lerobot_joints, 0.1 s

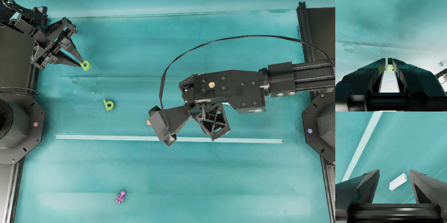R joints -1 17 6 -3 75 -30, 21 -79 96, 5 -14 -99, 87 50 -3, 36. L joints 74 0 51 -49 54 -14, 195 280 56, -21 -57 -79, 59 -72 37, 6. Camera -137 11 692, 27 1 -96, 0 -100 -1
{"right_j1.pos": -0.9, "right_j2.pos": 17.1, "right_j3.pos": 6.3, "right_j4.pos": -3.2, "right_j5.pos": 74.6, "right_j6.pos": -30.2, "right_grip.pos": 64, "left_j1.pos": 74.5, "left_j2.pos": 0.1, "left_j3.pos": 51.1, "left_j4.pos": -48.7, "left_j5.pos": 53.8, "left_j6.pos": -14.1, "left_grip.pos": 10}

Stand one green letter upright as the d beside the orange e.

{"right_j1.pos": -5.7, "right_j2.pos": 12.1, "right_j3.pos": 14.9, "right_j4.pos": 3.4, "right_j5.pos": 70.3, "right_j6.pos": -27.4, "right_grip.pos": 64, "left_j1.pos": 71.1, "left_j2.pos": 1.5, "left_j3.pos": 48.7, "left_j4.pos": -48.8, "left_j5.pos": 56.1, "left_j6.pos": -6.3, "left_grip.pos": 0}
